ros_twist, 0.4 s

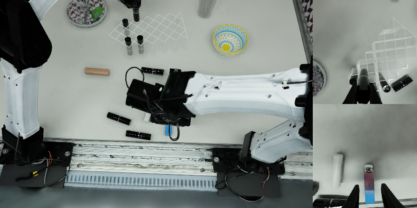R 117 -77 51, 26 -2 -96, -7 -100 1, 36. L 433 39 152, 28 -24 -93, -65 -76 1, 19. Camera -118 -41 699, 38 1 -92, 4 -100 1

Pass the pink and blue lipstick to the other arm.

right_twist: {linear: {x: -0.001, y: 0.002, z: 0.000}, angular: {x: 0.01, y: 0.00, z: 0.00}}
right_gripper: {position: 0.036}
left_twist: {linear: {x: 0.000, y: 0.000, z: -0.001}, angular: {x: -0.01, y: 0.00, z: 0.00}}
left_gripper: {position: 0.006}
